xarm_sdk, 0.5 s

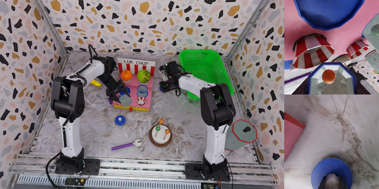R 462 -118 28, 41 17 -90, 42 -90 2, 15. L 329 111 100, -29 -57 -77, 45 -79 42, 54. Camera -102 14 843, 53 0 -85, 4 -100 2
right.set_servo_cartesian([462.1, -117.7, 27.6, 178.7, -26.4, 25.7])
right.set_gripper_position(133)
left.set_servo_cartesian([329.4, 111.0, 100.0, 151.2, 29.0, 14.5])
left.set_gripper_position(490)

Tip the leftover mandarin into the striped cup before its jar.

right.set_servo_cartesian([462.2, -117.6, 27.6, 178.7, -26.4, 25.7])
right.set_gripper_position(65)
left.set_servo_cartesian([322.6, 112.0, 110.5, 148.0, 40.0, 12.6])
left.set_gripper_position(434)
